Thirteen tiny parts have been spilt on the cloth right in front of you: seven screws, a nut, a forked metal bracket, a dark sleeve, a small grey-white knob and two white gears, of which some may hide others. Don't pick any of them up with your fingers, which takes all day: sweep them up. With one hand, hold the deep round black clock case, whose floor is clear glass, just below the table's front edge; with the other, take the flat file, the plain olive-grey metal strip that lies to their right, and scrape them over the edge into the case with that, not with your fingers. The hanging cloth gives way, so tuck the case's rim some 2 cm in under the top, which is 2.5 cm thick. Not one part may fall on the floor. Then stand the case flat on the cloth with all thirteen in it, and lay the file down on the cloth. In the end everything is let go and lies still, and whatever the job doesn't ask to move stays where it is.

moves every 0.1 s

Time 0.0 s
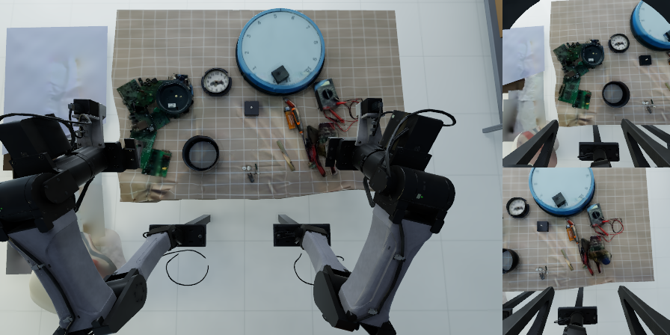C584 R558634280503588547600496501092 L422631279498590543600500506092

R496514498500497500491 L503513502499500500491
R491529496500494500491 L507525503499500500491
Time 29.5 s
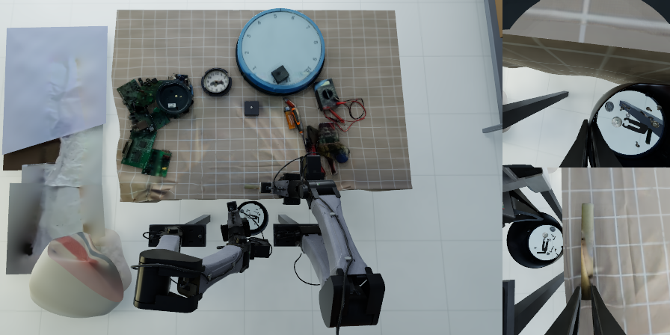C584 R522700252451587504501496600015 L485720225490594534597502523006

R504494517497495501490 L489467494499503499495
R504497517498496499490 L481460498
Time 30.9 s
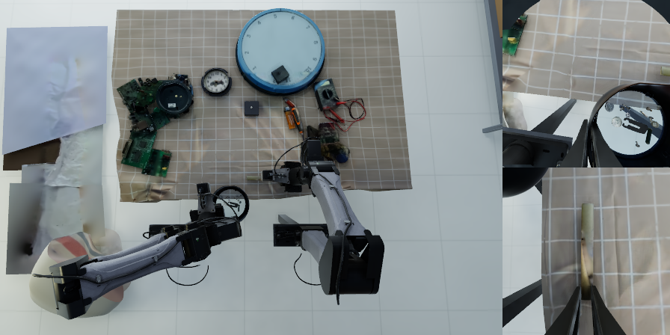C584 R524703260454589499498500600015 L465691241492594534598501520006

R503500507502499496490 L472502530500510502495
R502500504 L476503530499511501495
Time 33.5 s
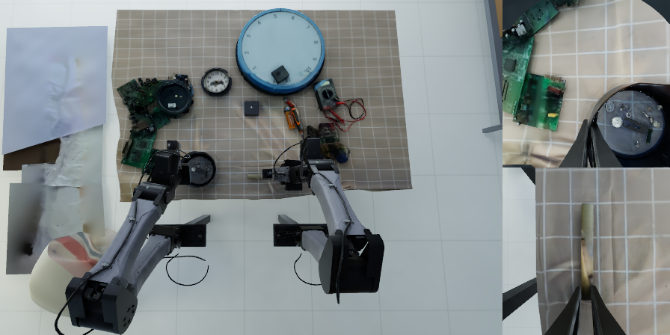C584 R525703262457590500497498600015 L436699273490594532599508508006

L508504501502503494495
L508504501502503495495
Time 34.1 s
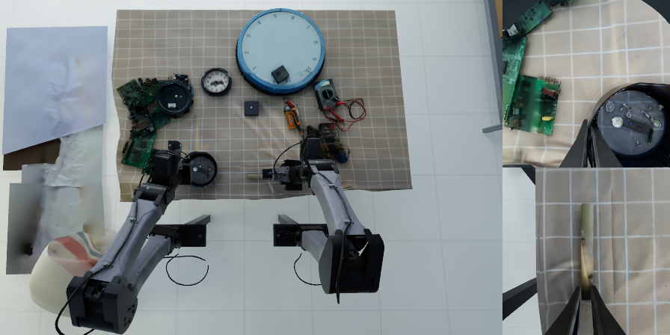C584 R525703262457590500497498600015 L437700273494594534600504506006

L503499500
L502499500
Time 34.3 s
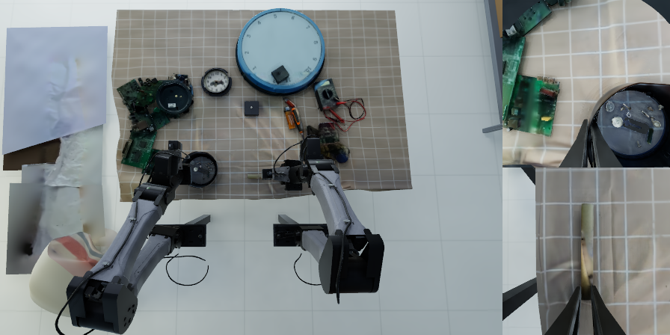C584 R525703262457590500497498600015 L438700273495594534600504505006

hold
hold
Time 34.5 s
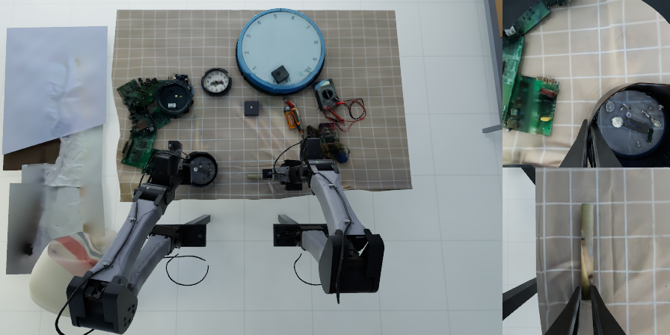C584 R525703262457590500497498600015 L438700273495594534600504505006

hold
hold
R500503500 L500499500501499500514
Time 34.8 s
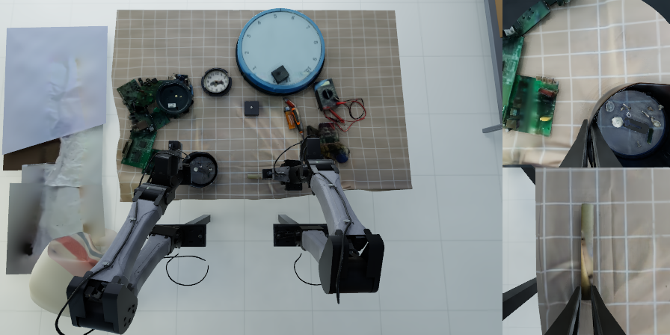C584 R525703262457590500497498600015 L438700273495594534600503505007

R500507500 L500499500501499500507
R500509500 L499499500500499500518
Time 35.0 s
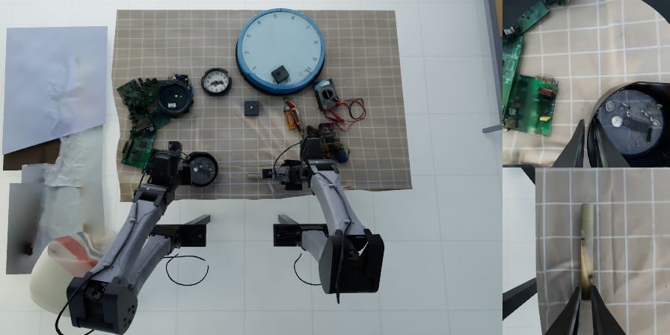C584 R525703262457590501497498600015 L438700273496594534600503505017

R500511500 L498498501500499500511
R500510498499500501514 L499496502500499500513
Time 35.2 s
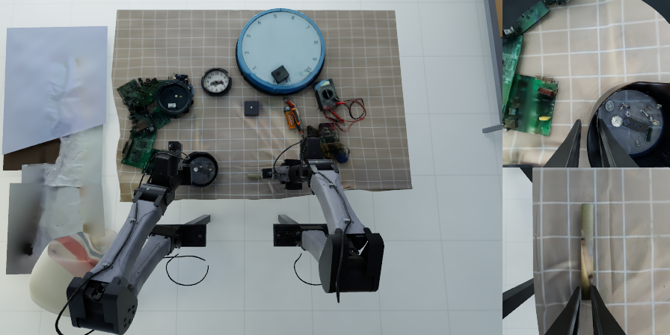C584 R525703263457590501497497600015 L438700273496594534600503505025

R500509497499500501510 L499494501500500500506
R500507496499500501520 L499482501
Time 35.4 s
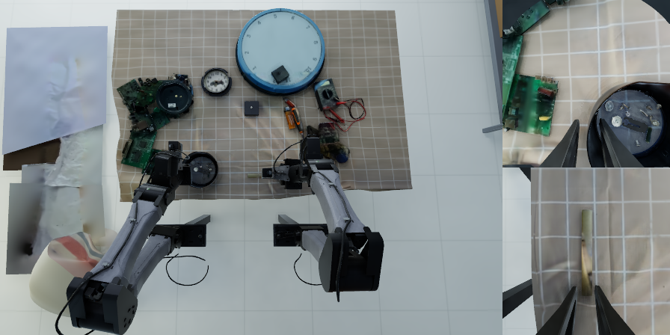C584 R525704263457590501497497600028 L438700273496594534600503505031

R500505495499500501510 L500471501
R501496495498500501506 L499458500
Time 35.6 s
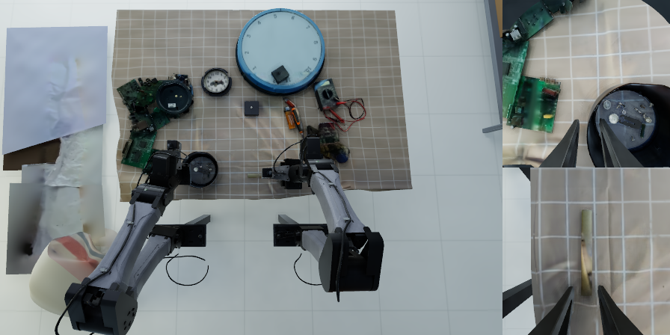C584 R525704263457590502497497600036 L438695274496593536600502505031

R503487495 L499453497
R507472495 L498458488497500501500
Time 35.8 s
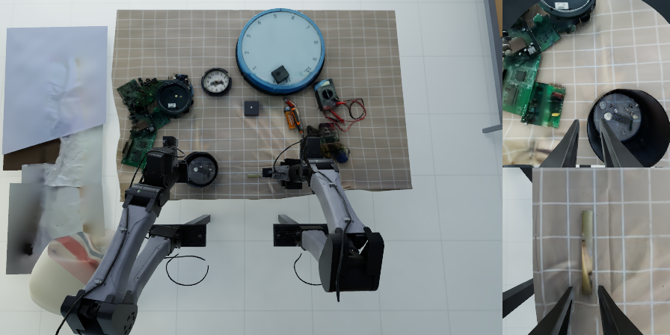C584 R525702263457590501497498600036 L439687275497592539600501505031

R511459495 L497464480495500502500
R514459493 L497475477494500502500
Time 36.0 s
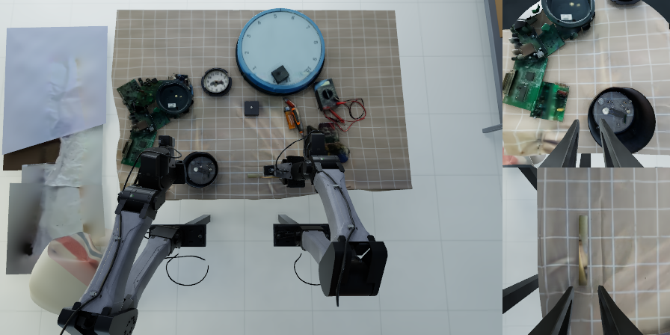C584 R526698265457590502497496600036 L438682274497592539600501505031

R514467489 L497482478494499502500
R512478484495499501500 L497488482494500502500
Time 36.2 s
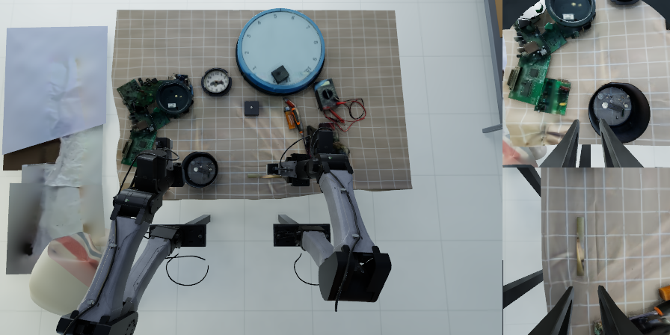C584 R529691266457590504497494600036 L438679271497593538600501506031

R509484484495499501500 L498490485495500502500
R507486486496499501500 L498490489496500502500
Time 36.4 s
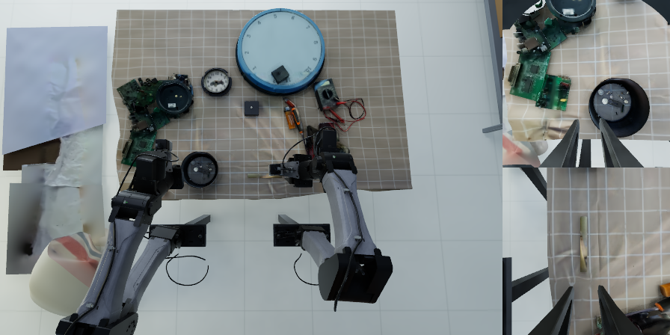C584 R530689265457590502497496600036 L438679269497593536600501506031

R507487489 L498490491
R508489491 L499490492
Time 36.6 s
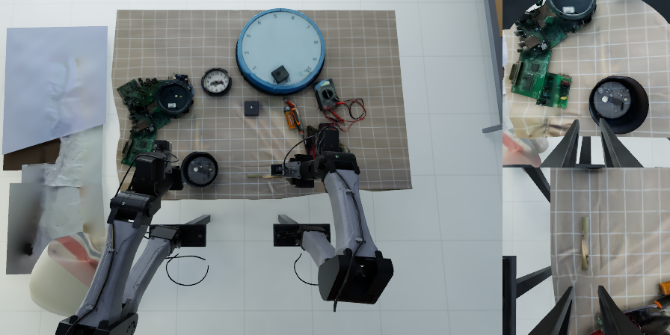C584 R531687264457590501497497600036 L438678269497594535600501506031

R508489492 L499490492
R508490492 L499490493
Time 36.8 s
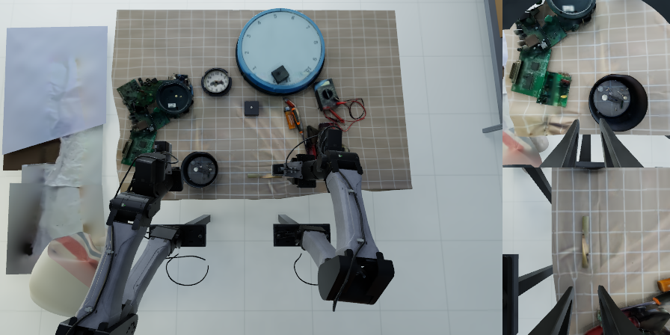C584 R532686264457590501497497600036 L438677268497594535600501506031

R508489492 L498489493
R506492492 L498490494
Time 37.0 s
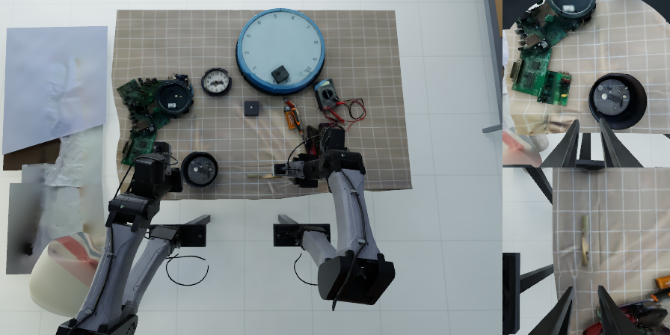C584 R533685264456590501497497600036 L438677267497594535600501506031

R504494492 L499492496
R502496492 L499493497
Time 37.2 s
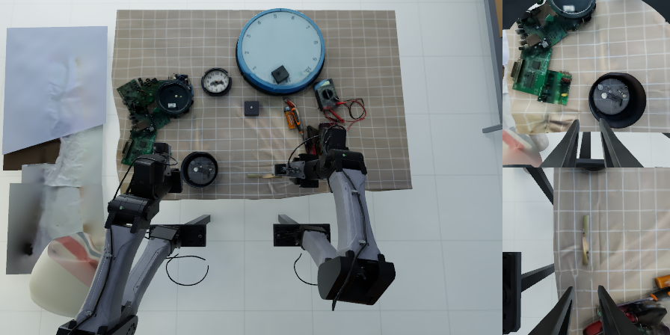C584 R533684264456590501496497600036 L438677266497594535600501506031

R502496493 L499493498
R502496494 L498493498
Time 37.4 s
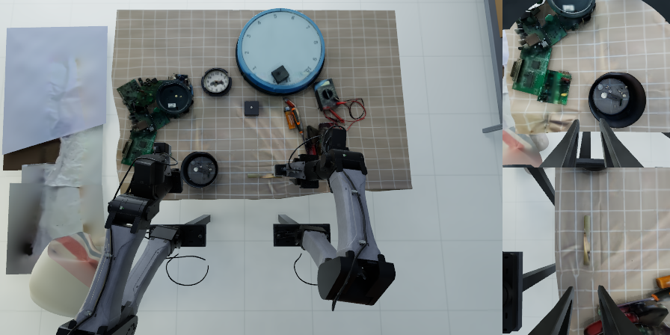C584 R533684263456590500496498600036 L438676266497594534600501506031

R502497495 L498493498
R501498497 L499495499
